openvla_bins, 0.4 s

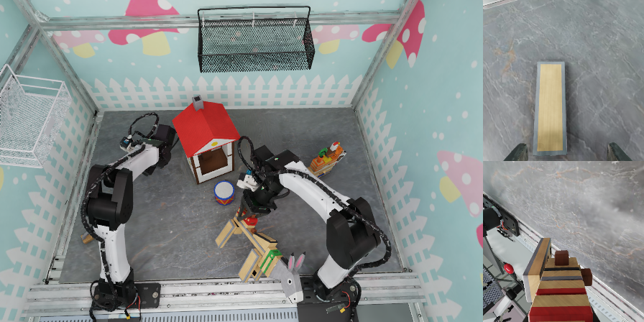R 10 172 878, -55 72 43, 73 17 66, 31. L -374 1 1085, -63 10 77, 39 -82 42, 62. Camera 986, 2 -51 -86

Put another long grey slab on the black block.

128 128 128 128 128 128 0 128 128 128 129 128 127 169
